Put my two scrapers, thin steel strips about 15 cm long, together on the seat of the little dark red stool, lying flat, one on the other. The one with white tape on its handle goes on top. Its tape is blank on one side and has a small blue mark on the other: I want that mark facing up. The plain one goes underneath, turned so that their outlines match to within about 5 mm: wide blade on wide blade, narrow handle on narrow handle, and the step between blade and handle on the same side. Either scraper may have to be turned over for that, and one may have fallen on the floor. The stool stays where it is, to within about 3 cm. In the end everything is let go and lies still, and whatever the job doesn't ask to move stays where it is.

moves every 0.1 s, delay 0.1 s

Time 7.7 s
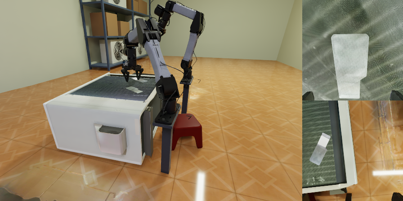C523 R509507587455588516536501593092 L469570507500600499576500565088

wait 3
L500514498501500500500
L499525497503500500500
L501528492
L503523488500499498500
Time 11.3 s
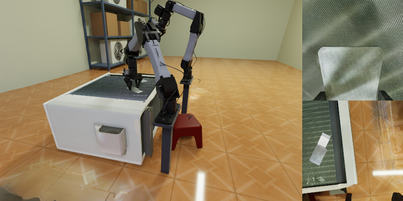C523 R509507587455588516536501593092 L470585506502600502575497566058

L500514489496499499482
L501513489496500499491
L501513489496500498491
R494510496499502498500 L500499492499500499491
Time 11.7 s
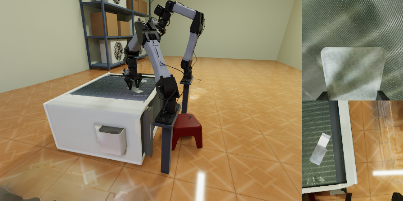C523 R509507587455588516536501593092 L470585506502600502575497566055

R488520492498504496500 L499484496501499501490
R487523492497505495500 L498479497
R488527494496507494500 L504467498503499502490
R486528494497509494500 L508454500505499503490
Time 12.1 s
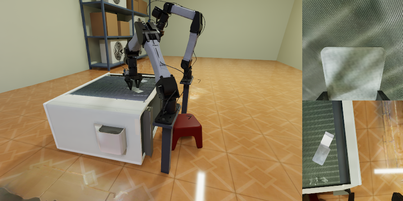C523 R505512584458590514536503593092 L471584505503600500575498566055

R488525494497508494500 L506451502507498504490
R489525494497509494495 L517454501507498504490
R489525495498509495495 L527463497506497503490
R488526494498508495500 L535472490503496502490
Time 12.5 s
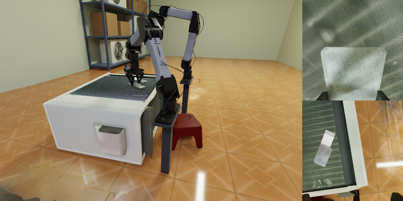C523 R500519582463592512541504591089 L475575504502600502574497567055

R488527494498508494500 L539480484501495501490
R488527494498508494500 L540485482501494500490
R488527493498509494500 L540486481501493500490
R493520496499507495500 L526487487502494501490
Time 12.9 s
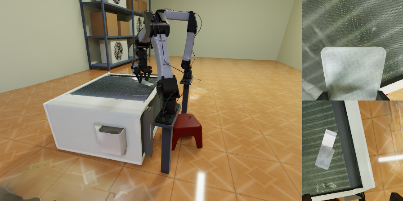C523 R496525579468594511545505589088 L487571501502600501573498568055

R493520496499507495500 L526488489502494501490
R491521495499507496500 L530489486502494501490
R488526493498507495500 L538489483502494501490
R493521495499506495500 L527488488503495501490
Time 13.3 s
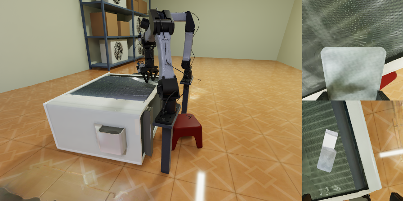C523 R492532577473596510550505586088 L499570497503600499570499571055

R493521496499506495494 L525490488503494501490
R491521495499507496494 L529493486502494501490
R489526493498507495500 L536495482501494501490
R493521495499506495500 L526494488502495501490
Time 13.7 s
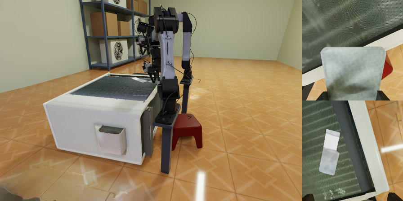C523 R488537575477597509554505584083 L510569493503600498568499573055

R493521494499506495500 L523500488502494501490
R491521494499506495500 L525506487502494501490
R488525492499506495500 L532512482501494501490
R491518496500505496500 L522506486501495502490
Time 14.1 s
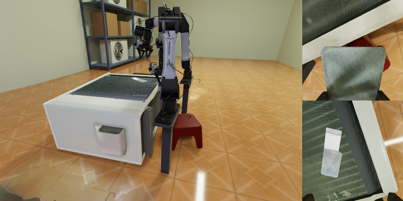C523 R486544572483598507558504582083 L520572490503600498566500575055

R490516495500506497500 L518509487502494502490
R488516495499506497500 L518515489503494502490
R484520493499506497500 L522523485501494502490
R485513495500505499500 L515515487500496502490
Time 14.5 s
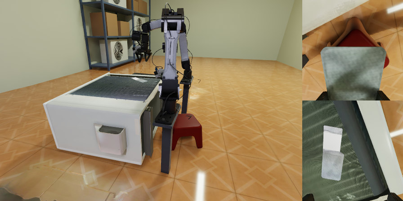C523 R484551570490599505561502579083 L529578488502600499564499577055

R484510494500505500494 L513519487499495502490
R482511494499506500494 L515526487499495502490
R480516492499506499500 L520535483498495502490
R485513494499505499500 L512527483497496503490
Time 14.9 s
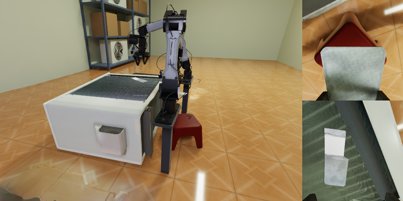C523 R481556568493600504564501577077 L536582487503600501562497579055

R484512492498505499500 L510528484497496503490
R481512492498506500500 L511531487498496503490
R480515490498506499500 L513536484497496503490
R485513491498505499500 L506529483497496503490
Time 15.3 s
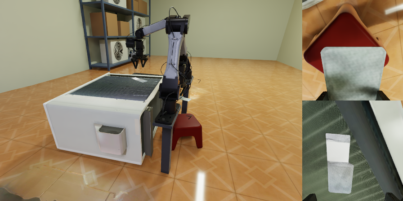C523 R476562567498600503568499573077 L544593484502600500560498580055

R486510492498504499500 L501524486498496503490
R486508492498504500500 L498522490499497502490
R487508492498503500500 L498523490498498503490
R490508492498503499500 L496521488498499503490
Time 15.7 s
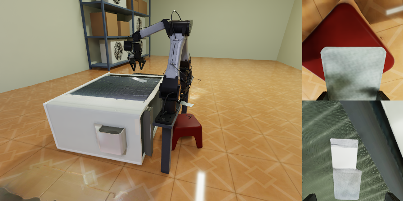C523 R473566565500600502570499571077 L546600483502600500558499582055

R491506494498503500500 L497517489499499503490
R492504494 L496514490
R493503494 L495512490498500503490
R492504495499502500500 L494512490498500503490
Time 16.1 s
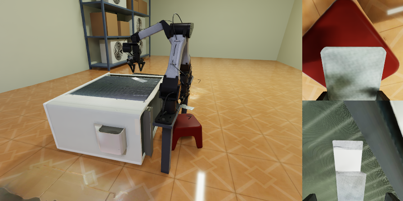C523 R472569564502600500572499570077 L548605482502600499557499582055

R491504495 L495512491
R491504495 L496512492
R493503495 L495509491
R494501495 L494506491
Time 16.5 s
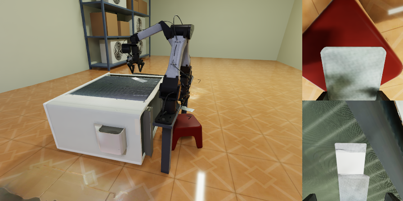C523 R471570564502600500572499569077 L548608482502600499557500582055

R495500496 L493504491
R495499496 L493503492
R495500496 L494502493
R496500497 L496501496
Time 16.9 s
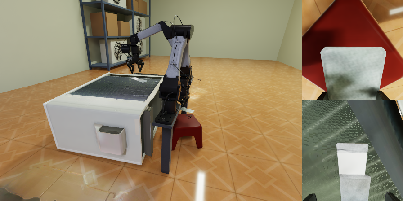C523 R470570563502600500572499569077 L548609480501600498557501582055

R497500498 L496501496
R497500498 L496501496
R497500498 L496501496
R497500498 L496501496
R497500498 L496501496
R498500498 L498500498
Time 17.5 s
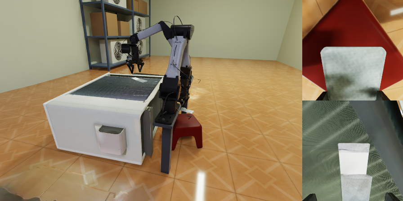C523 R470570563502600499573499569077 L547610479500600497557502582055

R499501499
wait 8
L500498501
L502512499
L504523498501499500490
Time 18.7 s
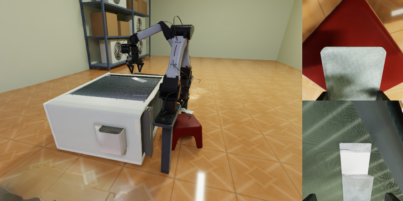C523 R470570562502600499573499569077 L546610479499600497557503582055

L503530493
L499532486496498501490
L498523489496498501490
L499518493497498501490
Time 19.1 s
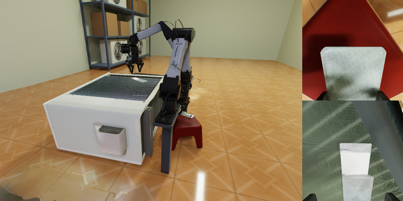C523 R470570562502600499573499569077 L548618479500600500557500582055

L500517495
L500517495
L499516495
L499514496
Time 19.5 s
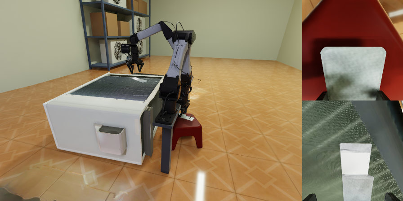C523 R470570562502600499573499569077 L548621478500600500556500583055

L499514496
L499513497
L499512497
L500509498
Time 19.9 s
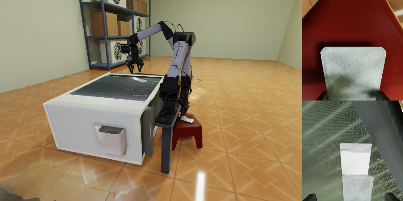C523 R470570562502600499573499569077 L548625478500600499555501583055

L500507498
L500505499
L500505499
L500505499
L500505499
L500505499
L500505499
L500505499
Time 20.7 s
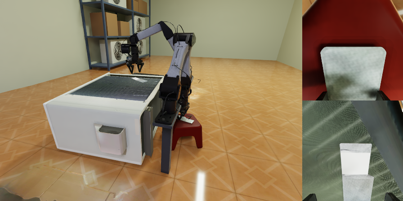C523 R470570562502600499573499569077 L548626477499600499555501583055

L500503500
L501501502
L502500504
L502500503
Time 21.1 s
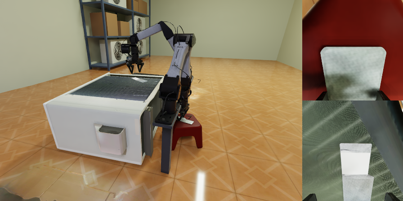C523 R470570562502600499573499569077 L547627476499600498555503583055

L502500504500500499520
L502500504500500499520
L502500504501500499513
L501500502
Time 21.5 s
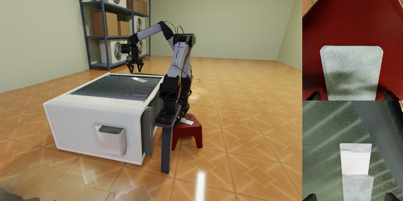C523 R470570562502600499573499569077 L548627477499600498555502583073

hold
hold
R499511502501501502500 L502486504
R498522504502501505500 L503471507502500499500
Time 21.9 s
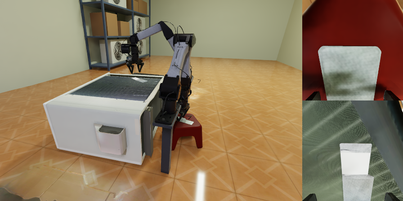C523 R469570562500600499573500569077 L548627477499600498555502583073

R506527504502501502500 L505465512504500498500
R516526504502501497500 L507454516507500497500
R514520504502501497500 L504454510504500498500
R513518505502501496500 L503457506503500498500
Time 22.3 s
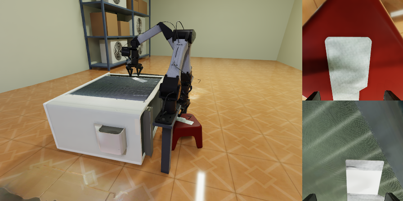C523 R466578563494600500573504568077 L548618478499600498555502583073

R513514505502501496500 L503470506503500498500
R513514504502501495500 L503474506503500498500
R514515504502501494500 L501475503
R514516505502501494500 L502473504502500499500
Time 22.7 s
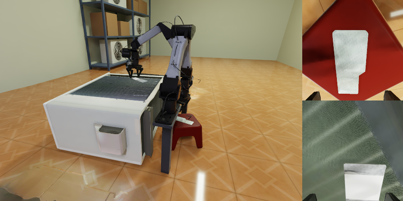C523 R467580563494600500573504568077 L548610477499600498555503583073

R514515504502501494500 L503474506
R514513504502501494500 L503478507503500498500
R513513505502501494500 L504479509503500498500
R513512505502500495500 L504479509503500498500
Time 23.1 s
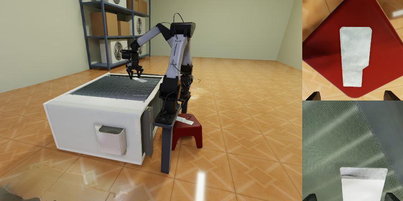C523 R468582563497600500573503568077 L547606476498600496555505583073

R513511505502500495500 L504478509504500498500
R513510504502500495500 L504478509504500498500
R513510504502500495500 L504481510504500498500
R512510505502500495500 L504485510504500498500
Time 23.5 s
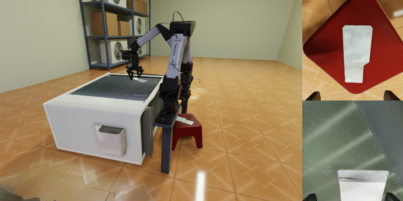C523 R468583563498600500573502568077 L547603475498600495555505583073

R512509505502500496500 L504487510504500498500
R512509505502500496500 L504487509504500498500
R512509504502500495500 L504487509504500498500
R512509504502500495500 L504487509504500498500
R512509505502500496500 L504487509504500498500
R512509505502500496500 L504487509504500498500
R512509505502500495500 L504489508503500498500
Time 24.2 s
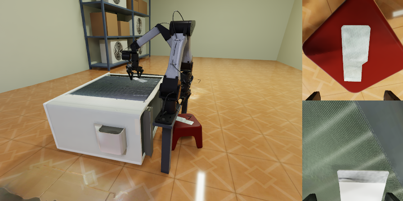C523 R468583563498600500573502568077 L548602476498600497555504583073

R512509504502500495500 L502494505
R512509504502500496500 L501498501
R512509505502500496500
R512509505502500495500
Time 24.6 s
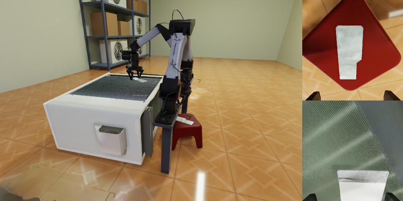C523 R468583563498600500573502568077 L548600478499600499555501583073

R512509505502500495500
R512509505502500496491
R512509505502500496491
R512509504502500496482
R512509504502500496482
R512509504502500495482
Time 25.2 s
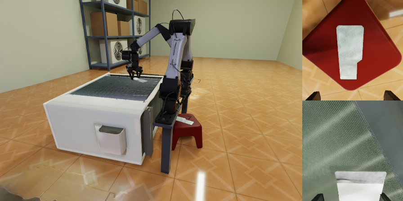C523 R468584563498600500574502568057 L548600478499600499555502583074

R512509504502500495482
R512508504501500496482
R512508503501500496482
R512508503501500496491
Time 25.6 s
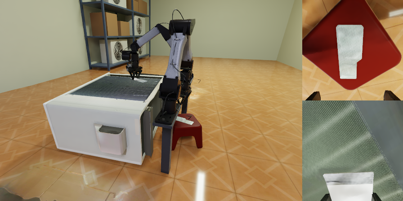C523 R468584563498600500574501568044 L548599478500600498555501583074

R512508503501500496491
R509494503501500498491 L497497501501498498500
R505479503502500501490 L494494501503496496500
R502473503 L493494500503496495500
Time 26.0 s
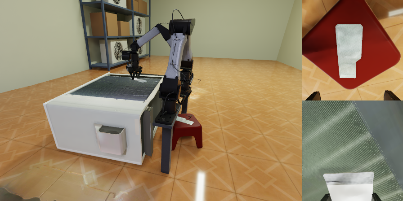C523 R468584563498600500574501568044 L549599478500600499555501583074

R500459501501497506490 L489496496502495495500
R494444499501494511490 L488499492501495494500
R493445499501493512490 L489501491500496495500
R496453494499488513490 L489499492500495495500
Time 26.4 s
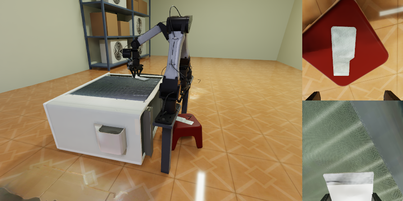C523 R470579563500600500573500568044 L547595480507600505551492586074

R500463488498483514490 L489498493501495494500
R508471482497479513490 L487497493503494492500
R512476478496476513490 L487496493503494492500
R513480477496474513490 L487496492503494492500
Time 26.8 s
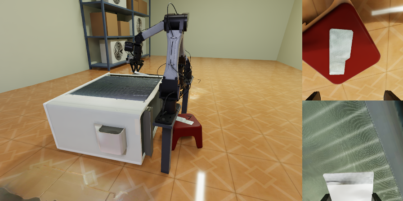C523 R470568561485599499562510578044 L543592481514598511543484589074

R513482477497474514490 L488497492503495492500
R513481477498474514490 L488497492503495491500
R514481476498473514490 L489497492503496491500
R513481477498473515490 L489496492503496491500
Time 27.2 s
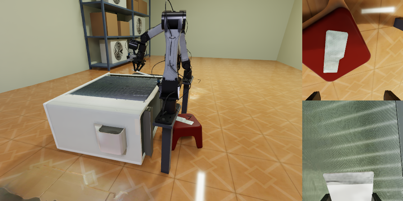C523 R472565555473596491540520590044 L539588482522596520533474591074

R514482477499473515490 L490496492504496491500
R514482476499474516490 L490496493504496492500
R514483476500474516490 L490497492504497492500
R514483476500474516490 L490497493505497492505
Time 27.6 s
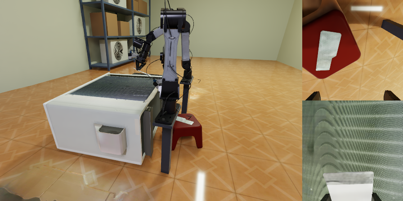C523 R475562549461591483514524596044 L535583483528592529524464590074

R514484476501474516490 L490497493505497491505
R514484476501474517490 L490496492505497491500
R514484476502474517490 L491496493505498492500
R515484476502475517490 L492496493506498492500
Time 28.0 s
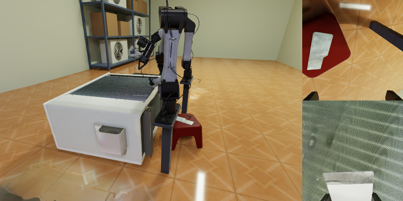C523 R477559544453585475492523597044 L531580484533587537516456588078

R515485476502475518490 L492496494506498492500
R515485477503475518490 L491496493506498492500
R515486477503475518490 L491496493506498492500
R515485476503476519490 L492496494507499492500
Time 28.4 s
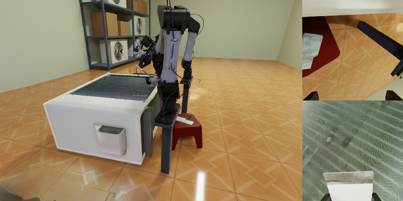C523 R480556538444576465464516592044 L525575485537579549506445584078

R516486476503476519490 L492496494507499492500
R516486476504477519490 L493495494507499492500
R516486477504477519490 L493495494508499493500
R517487477505477519490 L493494494508500493500
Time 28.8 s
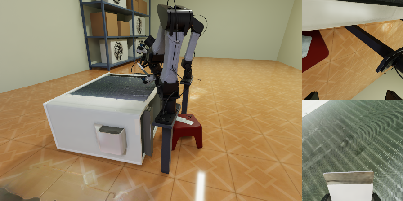C523 R483553533439566456444503583044 L521570486539571559498437577078

R517487478505477520490 L492495494508500493500
R517487477505478521490 L492495495509500493500
R517487478505478521490 L493494495509500493500
R518488478505479520490 L494494494509500494505
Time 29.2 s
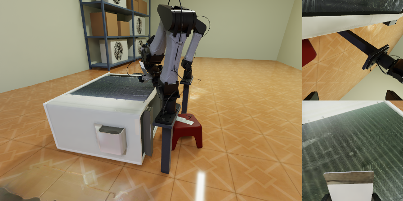C523 R485550527436556448430486570044 L515565487540561569491428569078

R517488478505479521490 L493494495509500494505
R518489478505479521490 L493494495509500494500
R518489478505480521490 L492494495509500494500
R519489479505480522490 L493493495509501494500
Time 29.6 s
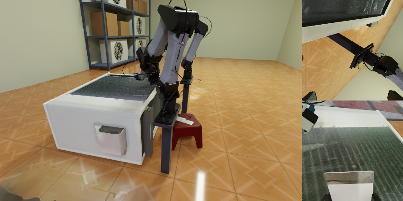C523 R487547522436546439424467555044 L510560488539550577487420558082

R519489479505481522490 L493493495509501494500
R519490479506481522490 L493493495509501495500
R519490479506482522490 L492494495509501495500
R519490480506483523490 L492494495509501495500
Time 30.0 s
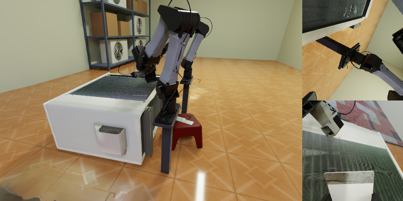C523 R490544516437535430425447540044 L505554489538538584485413546082

R519491481506483523490 L492495496508501495500
R519491481506483523490 L492498495507501495500
R519492481506484523490 L491499496506501495500
R519494481506484522490 L491500496506501495505
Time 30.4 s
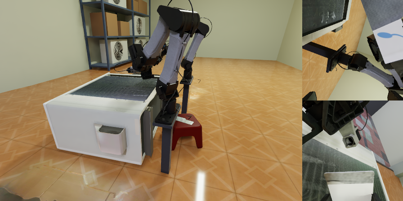C523 R493540510441524423436427526044 L499546490535525590486406532082

R519497482506485521490 L490500496506501496505
R518498483506485522490 L489500496506502496500
R518498483505486522490 L489501497505502497500
R518498483505486522490 L489499498505502498500
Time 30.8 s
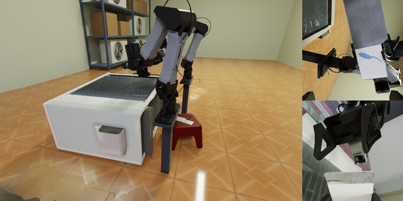C523 R496537505447514416454412514044 L493540491534514593489402519087

R518499483506487521490 L487496499506502499500
R518499484506488521490 L486494500506501500500
R516499486505489519490 L486495501504502500500
R514500489504491516490 L488495502504502500500
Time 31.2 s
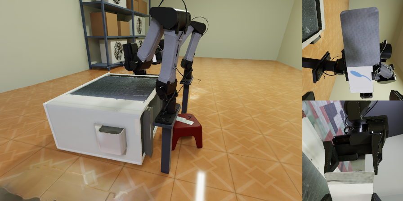C523 R499534500455506411475403506044 L488536491533506594492401510087

R512502493503494510490 L492499502
R511502494502494509490 L493502501501501499500
R511502494502495508490 L493502501500501499500
R511502494502495508490 L491500502501500501500
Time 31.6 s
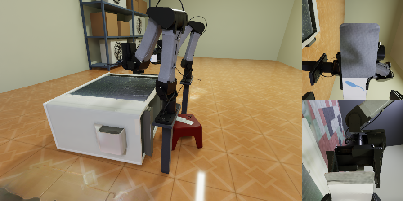C523 R500533497459503409487401503044 L486534491534503594494400505087

R511501494502495508490 L491500502502500502500
R510501495502495508490 L491500502
R510502494502495508490 L491501502501501501500
R509501496502496506490 L493503501
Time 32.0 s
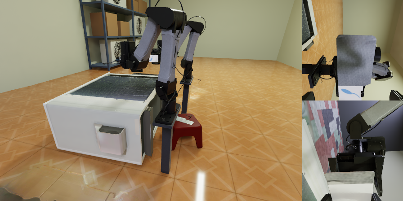C523 R501533496462501408494400501044 L484532491533501594497400502087

R508502497501497503490 L495506501
R507502499501498502490 L497507501
R507502499 L496506501
R506502499 L496506501
